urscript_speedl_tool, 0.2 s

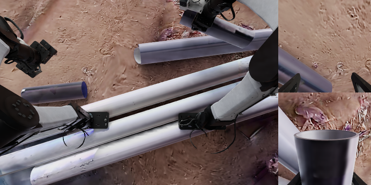R 264 515 411, -5 96 29, 41 -24 88, 69. L -380 543 228, -10 97 20, 65 -9 76, 93. Camera 687, 2 98 18, 100 -2 0

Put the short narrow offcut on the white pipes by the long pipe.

speedl(in_tool([0.274, -0.024, 0.057, -0.04, 0.14, -0.48]), a=5) # right
rq_move(180) # right
speedl(in_tool([0.010, -0.133, 0.003, 0.38, 0.13, -0.72]), a=5) # left
rq_move(0) # left
